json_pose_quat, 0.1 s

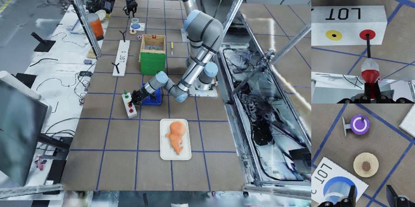R 704 -390 190, 1 0 -100, 83 56 1, 46. L 611 666 166, 71 29 -64, -37 93 1, 8. Camera 455 1131 1014, -2 -48 -87, -100 -1 3
{"right": {"position": [0.704, -0.390, 0.190], "rotation": [0.002, 0.470, 0.883, 0.002], "gripper": 0.046}, "left": {"position": [0.611, 0.666, 0.166], "rotation": [0.417, -0.170, 0.889, 0.083], "gripper": 0.008}}

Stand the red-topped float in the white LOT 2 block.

{"left": {"position": [0.612, 0.665, 0.163], "rotation": [0.417, -0.169, 0.889, 0.084], "gripper": 0.000}}
